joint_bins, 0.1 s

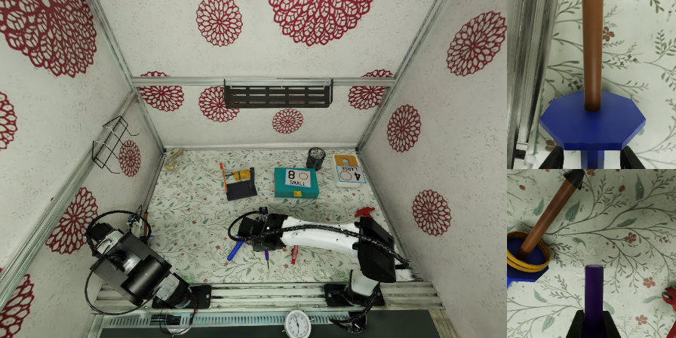R joints 68 102 75 -58 14 64, 165 7 99, 29 2 -96, 8 -100 0, 12. L joints 58 80 37 -33 16 46, 175 494 42, 36 5 -93, 15 -99 0, 44. Camera -127 54 885, 64 -1 -77, -1 -100 0

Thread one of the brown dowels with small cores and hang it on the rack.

128 128 128 128 128 128 0 127 129 127 131 128 127 121
